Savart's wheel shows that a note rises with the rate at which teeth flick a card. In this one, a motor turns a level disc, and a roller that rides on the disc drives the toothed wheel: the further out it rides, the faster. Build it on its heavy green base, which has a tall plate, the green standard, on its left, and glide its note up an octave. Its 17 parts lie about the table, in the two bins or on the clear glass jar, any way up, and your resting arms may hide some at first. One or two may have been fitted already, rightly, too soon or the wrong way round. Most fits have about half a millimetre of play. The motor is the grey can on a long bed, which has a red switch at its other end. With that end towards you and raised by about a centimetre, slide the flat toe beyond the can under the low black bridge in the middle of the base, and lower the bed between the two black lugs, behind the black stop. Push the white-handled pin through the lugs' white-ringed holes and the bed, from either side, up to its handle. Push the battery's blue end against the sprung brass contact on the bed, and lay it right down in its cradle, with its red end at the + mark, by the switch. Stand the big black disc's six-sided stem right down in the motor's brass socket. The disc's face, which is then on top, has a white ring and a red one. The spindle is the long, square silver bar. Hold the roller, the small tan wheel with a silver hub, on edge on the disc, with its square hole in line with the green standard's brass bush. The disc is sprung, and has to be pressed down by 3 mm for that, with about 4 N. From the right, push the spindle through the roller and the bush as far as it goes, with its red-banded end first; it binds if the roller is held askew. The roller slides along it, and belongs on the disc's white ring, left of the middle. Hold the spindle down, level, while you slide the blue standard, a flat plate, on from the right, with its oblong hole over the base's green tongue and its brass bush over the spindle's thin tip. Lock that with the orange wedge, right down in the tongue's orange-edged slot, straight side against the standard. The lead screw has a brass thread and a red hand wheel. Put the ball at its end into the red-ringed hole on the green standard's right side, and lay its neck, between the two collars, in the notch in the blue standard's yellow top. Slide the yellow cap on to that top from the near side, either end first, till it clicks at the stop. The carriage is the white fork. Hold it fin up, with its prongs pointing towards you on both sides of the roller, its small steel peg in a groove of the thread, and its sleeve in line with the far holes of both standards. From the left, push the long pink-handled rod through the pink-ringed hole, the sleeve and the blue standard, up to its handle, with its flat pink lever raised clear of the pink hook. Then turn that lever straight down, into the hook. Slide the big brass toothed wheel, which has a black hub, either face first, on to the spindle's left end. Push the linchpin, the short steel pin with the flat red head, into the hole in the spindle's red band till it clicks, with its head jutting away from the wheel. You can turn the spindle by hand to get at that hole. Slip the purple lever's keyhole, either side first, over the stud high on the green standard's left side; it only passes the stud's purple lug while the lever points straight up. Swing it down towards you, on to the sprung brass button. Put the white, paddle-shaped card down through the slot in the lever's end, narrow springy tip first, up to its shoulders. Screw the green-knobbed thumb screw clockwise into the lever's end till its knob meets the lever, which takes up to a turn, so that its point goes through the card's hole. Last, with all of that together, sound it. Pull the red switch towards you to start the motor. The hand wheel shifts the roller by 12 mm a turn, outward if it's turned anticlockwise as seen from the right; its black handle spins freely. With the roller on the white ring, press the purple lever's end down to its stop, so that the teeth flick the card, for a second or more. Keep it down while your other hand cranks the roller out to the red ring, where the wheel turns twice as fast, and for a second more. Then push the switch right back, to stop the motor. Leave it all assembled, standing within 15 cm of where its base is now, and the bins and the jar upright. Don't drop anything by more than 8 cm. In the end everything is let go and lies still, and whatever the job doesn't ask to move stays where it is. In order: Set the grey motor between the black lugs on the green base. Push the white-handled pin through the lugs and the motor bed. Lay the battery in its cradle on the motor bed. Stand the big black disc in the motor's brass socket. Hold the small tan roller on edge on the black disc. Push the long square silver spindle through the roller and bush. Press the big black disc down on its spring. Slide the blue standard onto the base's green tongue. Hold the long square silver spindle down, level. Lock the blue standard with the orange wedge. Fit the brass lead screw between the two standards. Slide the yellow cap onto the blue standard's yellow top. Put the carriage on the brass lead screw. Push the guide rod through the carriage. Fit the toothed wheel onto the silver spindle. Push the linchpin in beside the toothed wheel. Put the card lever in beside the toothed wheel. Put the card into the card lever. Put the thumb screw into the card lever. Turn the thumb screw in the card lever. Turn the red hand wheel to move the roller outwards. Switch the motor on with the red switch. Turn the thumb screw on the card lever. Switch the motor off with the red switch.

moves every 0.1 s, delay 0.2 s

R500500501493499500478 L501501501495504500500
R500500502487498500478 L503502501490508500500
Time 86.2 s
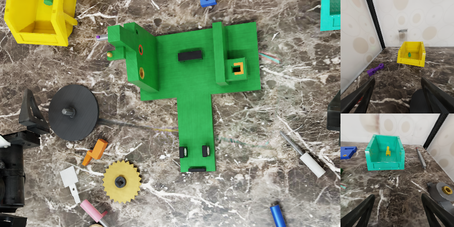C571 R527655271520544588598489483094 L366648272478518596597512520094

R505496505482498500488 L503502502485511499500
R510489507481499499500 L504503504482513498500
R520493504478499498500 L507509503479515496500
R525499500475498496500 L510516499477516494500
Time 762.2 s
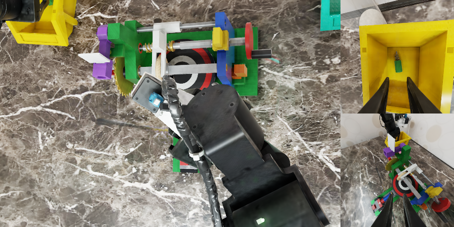C571 R458627263436558551561498579022 L373662322492592537598513487036

L499514502495498500500
L499514500495497500500
L499514500496497500500
L499512499497497500500
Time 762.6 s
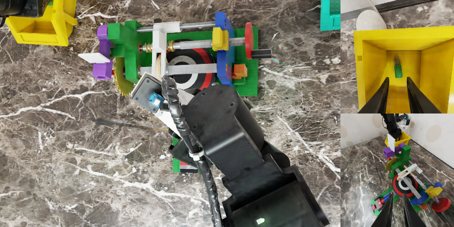C571 R458627263436558551561498579022 L374664324492593536598513487036

L499511500498498500500
L499509500
L498508501
L498508502
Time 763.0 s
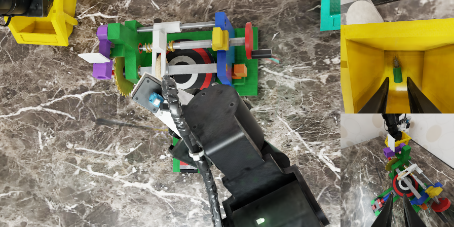C571 R458627263436558551561498579022 L374668325492594533598513487036

L499509503
L499507503
L499504504
L499500504
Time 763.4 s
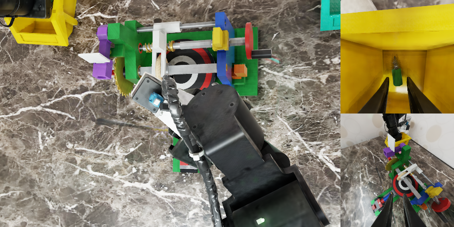C571 R458627263436558551561498579022 L374671324492595531598513487036

L500499504
L500499503
L499499503
L499500503
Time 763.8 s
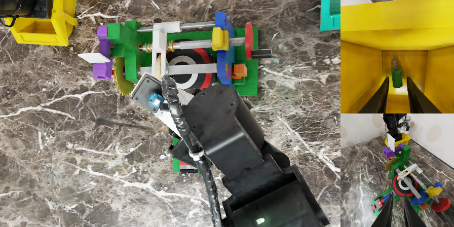C571 R458627263436558551561498579022 L374671325492595532598513487036

L499500502
hold
hold
hold
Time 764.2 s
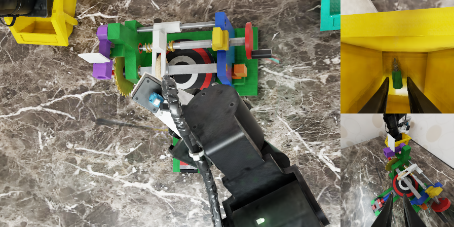C571 R458627263436558551561498579022 L374671325492594533598513488036

hold
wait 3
L500501499499500500464
L500501499499500500464
L500501499500500500483
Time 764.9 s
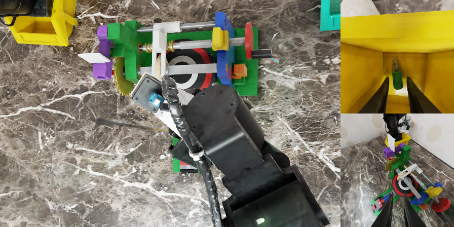C571 R458627263436558551561498579022 L373671325492594533598513488027

L500500498499500500483
L500500498499500500483
hold
hold
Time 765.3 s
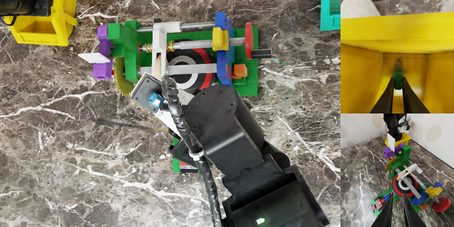C571 R458627263436558551561498579022 L373671326491594533598513489017

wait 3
L501489494
L502479491
L503468488503500500490
L503457485506500500490
L503448484510500499490
L504438495516501499490
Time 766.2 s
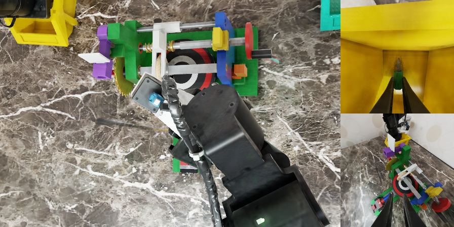C571 R458627263436558551561498579022 L373670321491595529598513488017

L507433491518498493490
L511432483517495488490
L519443475513496484490
L526452474510497482490
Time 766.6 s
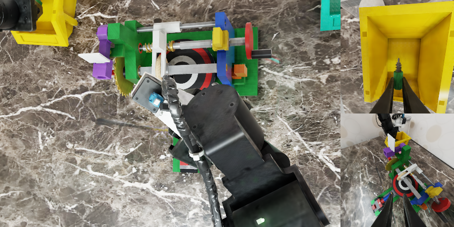C571 R458627263436558551561498579022 L373659314492594534599512490017

L529464478508499482490
L532475476505500482490
L536479474504502482490
L537479474504503483490
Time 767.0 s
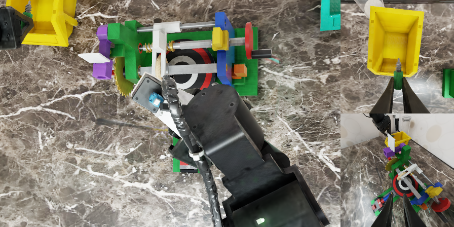C571 R458627263436558551561498579022 L378649304503593537600498495017

L539476474504503484490
L539475474504503484490
L537476474503502484490
L536477472502502484490
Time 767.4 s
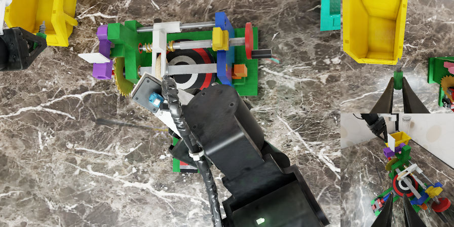C571 R458627263436558551561498579022 L388648292517593532599483495017

L536477471501502484490
L534478470501502484490
L535477468500501484490
L535476466498501483490
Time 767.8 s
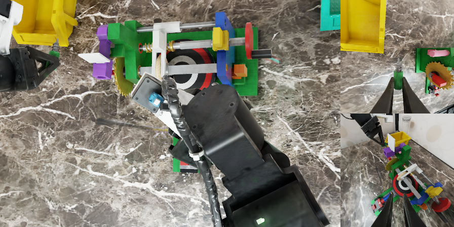C571 R458627263436558551561498579022 L396646284527592529596473495017

L534476467498500484490
L534476465497500483490
L534476463497499483490
L533476464497499483490
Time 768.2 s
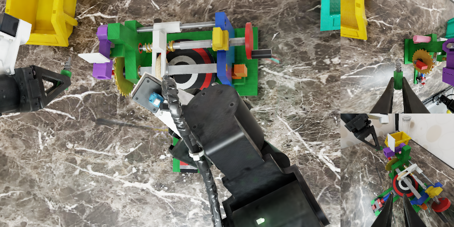C571 R458627263436558551561498579022 L405642273539589524592461498017

L536474466497498482490
L537473470498497481490
L534475474499497481490
L533477485502497481490
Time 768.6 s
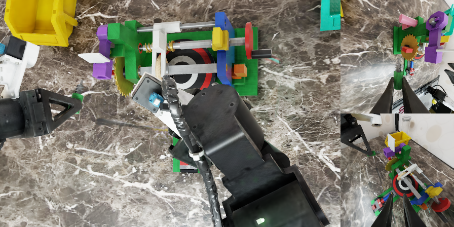C571 R458627263436558551561498579022 L413639263548585520587451502017

L530478494504497482490
L528479500506497484490
L525479501507498485490
L518480505507499488490
